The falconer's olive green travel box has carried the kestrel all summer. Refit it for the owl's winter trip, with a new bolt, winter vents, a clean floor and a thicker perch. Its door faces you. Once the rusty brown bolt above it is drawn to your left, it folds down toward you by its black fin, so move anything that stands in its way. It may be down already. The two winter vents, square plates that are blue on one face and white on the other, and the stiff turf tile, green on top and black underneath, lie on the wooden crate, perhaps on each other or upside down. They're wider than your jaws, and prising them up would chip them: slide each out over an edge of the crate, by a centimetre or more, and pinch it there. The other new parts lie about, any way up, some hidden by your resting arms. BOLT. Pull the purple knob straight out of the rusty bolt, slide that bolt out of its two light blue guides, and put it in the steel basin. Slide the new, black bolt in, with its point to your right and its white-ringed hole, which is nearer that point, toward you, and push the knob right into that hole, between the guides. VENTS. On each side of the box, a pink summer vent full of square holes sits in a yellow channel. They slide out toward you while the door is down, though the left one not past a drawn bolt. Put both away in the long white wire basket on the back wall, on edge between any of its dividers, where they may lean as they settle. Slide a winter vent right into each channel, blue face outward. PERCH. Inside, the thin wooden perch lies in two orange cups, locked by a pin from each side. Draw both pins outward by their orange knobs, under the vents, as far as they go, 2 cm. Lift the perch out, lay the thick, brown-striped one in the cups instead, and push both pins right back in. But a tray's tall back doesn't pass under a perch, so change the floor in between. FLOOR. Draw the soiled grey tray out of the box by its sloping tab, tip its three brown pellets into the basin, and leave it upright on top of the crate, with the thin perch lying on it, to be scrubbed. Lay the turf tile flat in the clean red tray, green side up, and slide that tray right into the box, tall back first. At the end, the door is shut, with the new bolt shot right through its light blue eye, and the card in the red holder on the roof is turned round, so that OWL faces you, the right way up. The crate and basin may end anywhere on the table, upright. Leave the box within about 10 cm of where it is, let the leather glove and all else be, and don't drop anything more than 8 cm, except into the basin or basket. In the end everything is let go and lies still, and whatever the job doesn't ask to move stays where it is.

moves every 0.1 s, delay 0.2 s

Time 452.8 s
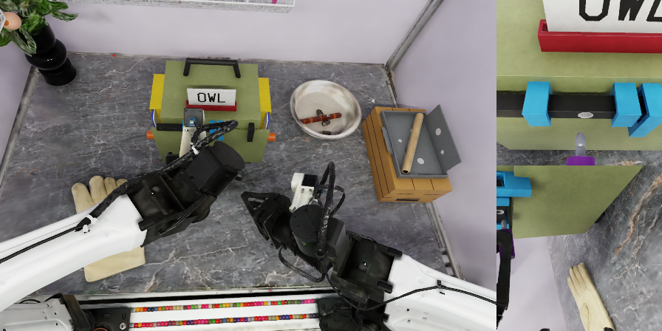C564 R509643299437545564538589475030 L485637326498553585600501502015

L504496503503500499490
L504496503503500499490
L503496502
L501497502
L500498501
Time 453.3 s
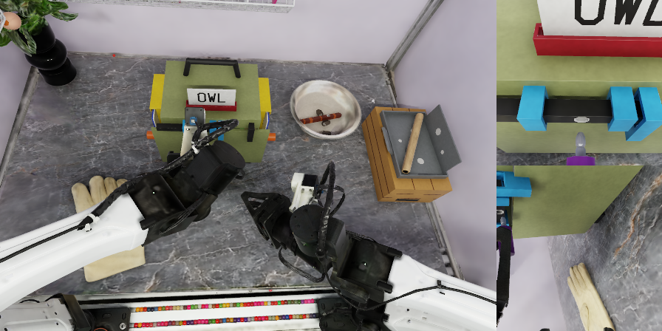C564 R509643299437545564538589475030 L486637327499552585600500501015

L499499501
hold
L498500500
hold
hold
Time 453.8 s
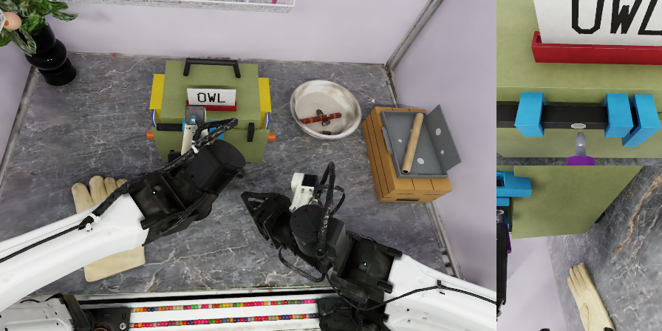C564 R509643299437545564538589475030 L486636328499551586600500502015

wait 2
L499502501
L498502502500501500490
L499502502
L500502501
L500502501
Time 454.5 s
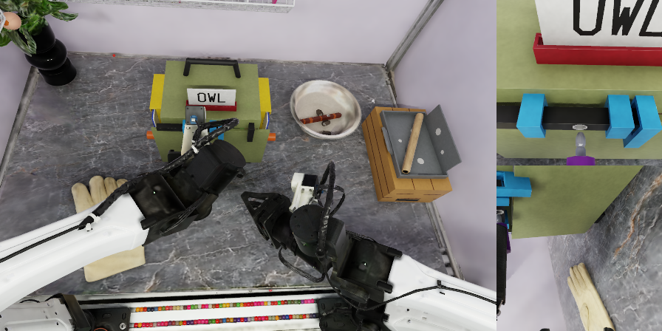C564 R509643299437545564538589475030 L486636328498550587600500502015

L500502500
L500503500
L500503500
hold
hold
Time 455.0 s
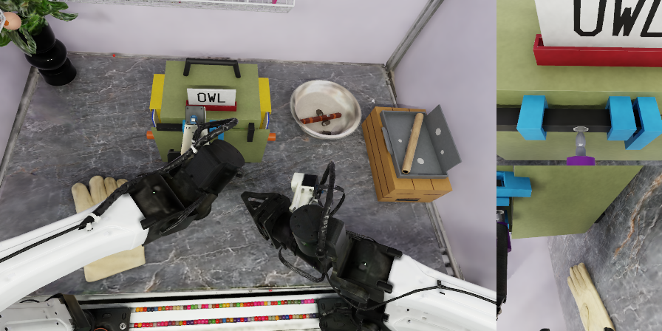C564 R509643299437545564538589475030 L486636328498550587600501502015

hold
hold
hold
hold
hold
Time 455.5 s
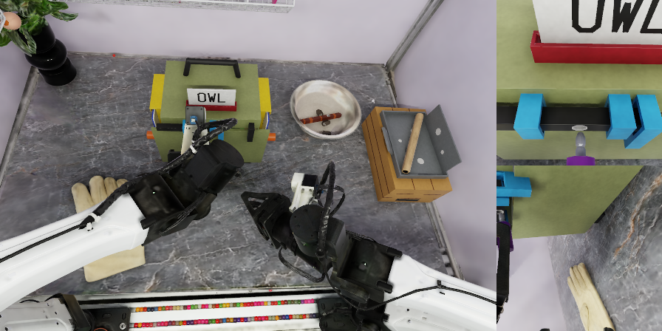C564 R509643299437545564538589475030 L486637328499550586600500501015

L499499501
L499499502
L499499503
L500499504
L501499506
L501499508
L502499509
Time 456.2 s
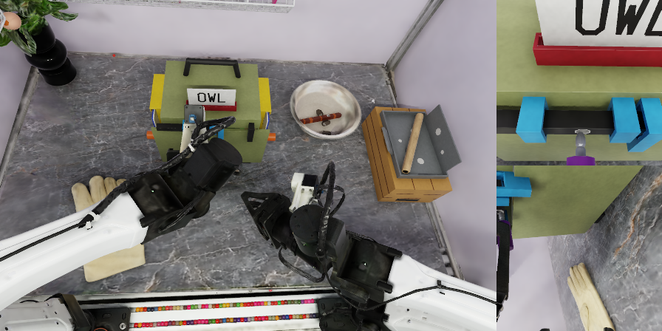C564 R509643299437545564538589475030 L486637329499550586600500501015

L502499511
L502500511
L502500511
L502500508
L502500506
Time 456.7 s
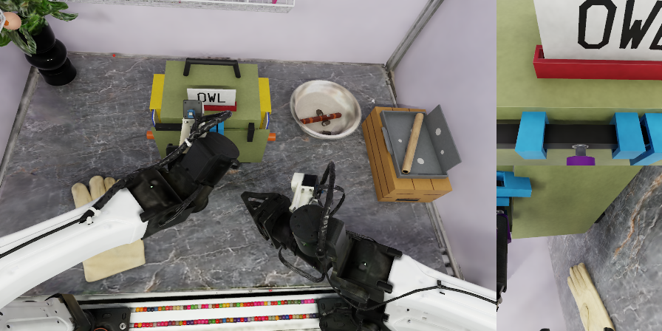C564 R509643299437545564538589475030 L485636331499550587600499501015

L503500505
L502500504
L502500503
L502500502
L502500502
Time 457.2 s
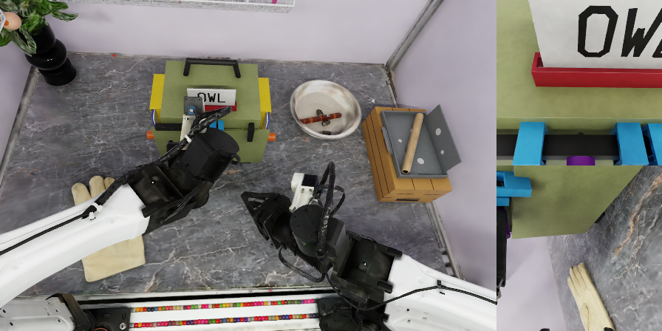C564 R509643299437545564538589475030 L485636333499550587600500501015

L502500502
L504501501500499500490
L507501499
L510501499
L512501500
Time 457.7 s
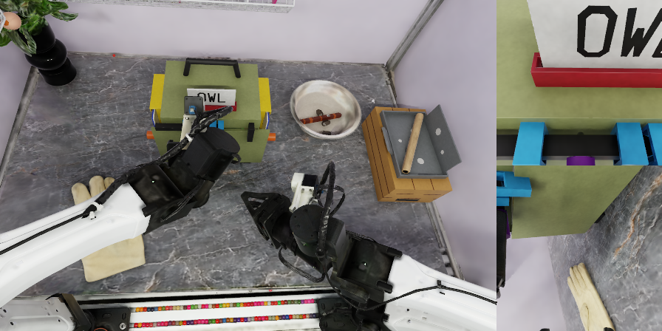C564 R509643299437545564538589475030 L485636333498551586600501501015

L513500500
L514500500500501497490
L515500500500501496490
L514500500500501496490
L512500500500501496490
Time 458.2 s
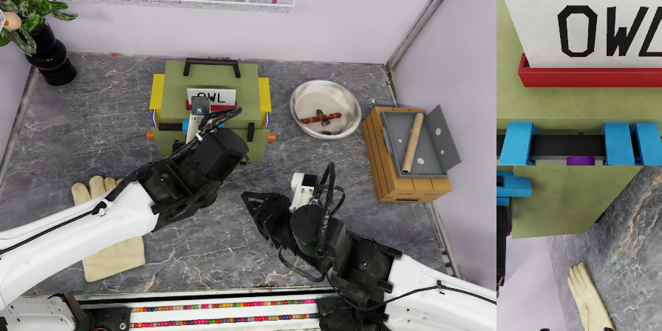C564 R509643299437545564538589475030 L487636333497551586600503502015

L510500500500501497490
L508500500500501497490
L508500500500501497490
L508500500501501497490
L508500500501501497490
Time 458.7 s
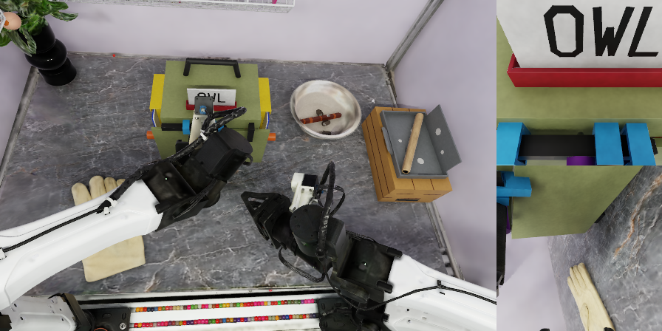C564 R509643299437545564538589475030 L488636333497551586600503502015

L508500500501501497490
L508500500501501496490
L506500501501501496516
L503499502501501496516
L500500502501501497514
L494500500
L492500500
L492500499
L491500495500498500500
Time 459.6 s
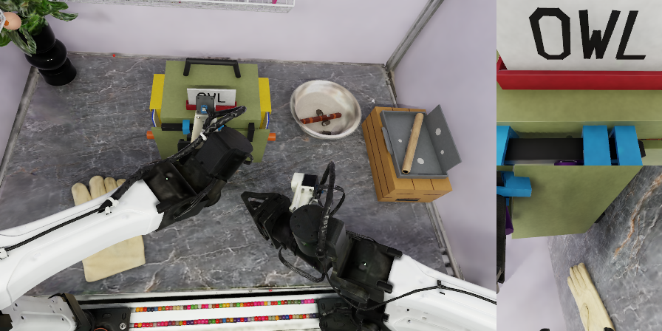C564 R509643299437545564538589475030 L490636334500550586600500500030

L489500490500497500500
L490499487500497500500
L490499484
L490494480
L490491475
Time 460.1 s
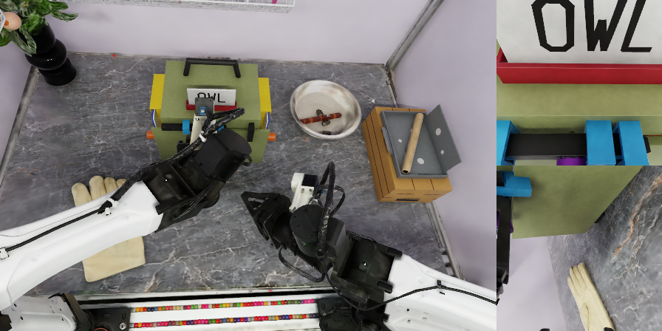C564 R509643299437545564538589475030 L490638333500551586600500500030

L490489471
L489489471
L489492477501497502500
L488493479501497502500
L487492482501497502500
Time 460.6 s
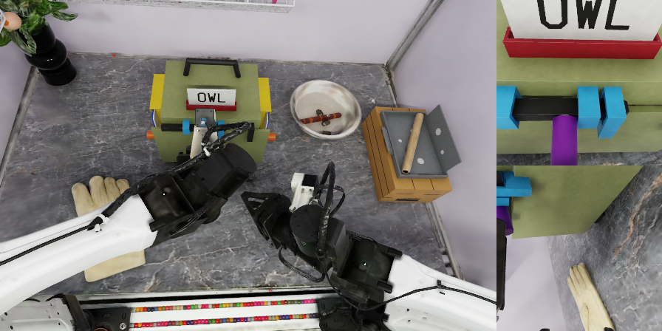C564 R509643299437545564538589475030 L491635326501551586600499500030

L488491481501498502500
L488490483501498502500
L488491485501497502500
L488491486502497501500
L489489486502497501500
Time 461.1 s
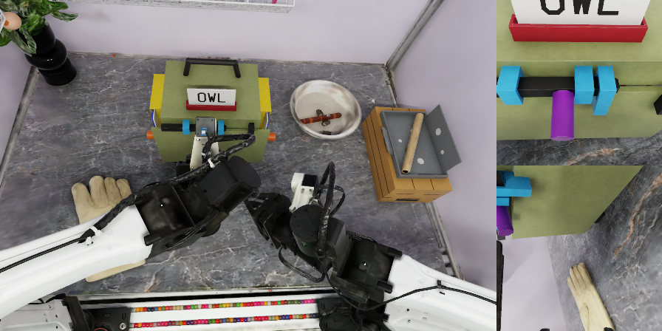C564 R509643299437545564538589475030 L491634320502552586600499499030

L490487487503498500500
L489488490502497500500
L489489493503497500500
L489490495502497501500
L490489495503497501500
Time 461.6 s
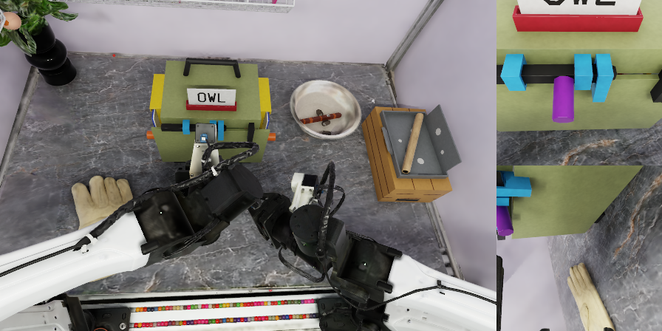C564 R509643299437545564538589475030 L491634317501552585600500499030

L490489495503498500500
L491489496503498500500
L492490497502498500500
L494495498
L497500499
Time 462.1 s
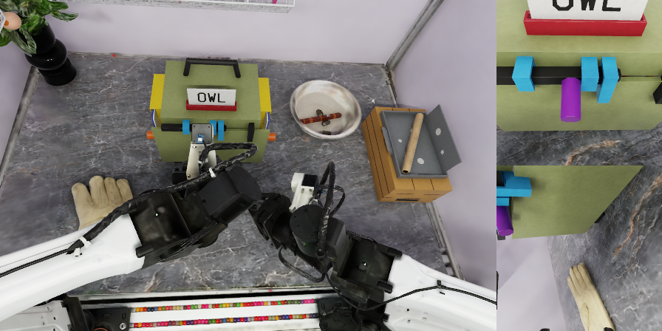C564 R509643299437545564538589475030 L490632316500551586600499500030

hold
hold
hold
hold
hold
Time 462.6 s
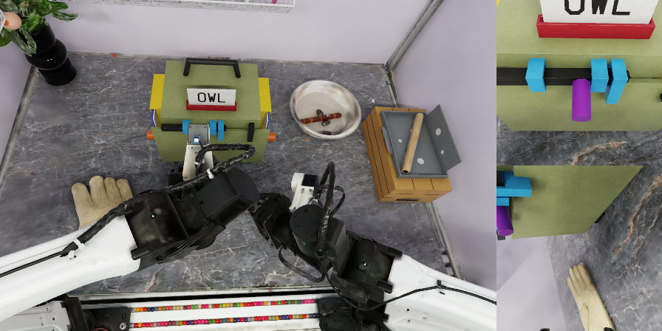C564 R509643299437545564538589475030 L488631316499551586600501501030

hold
hold
hold
hold
hold
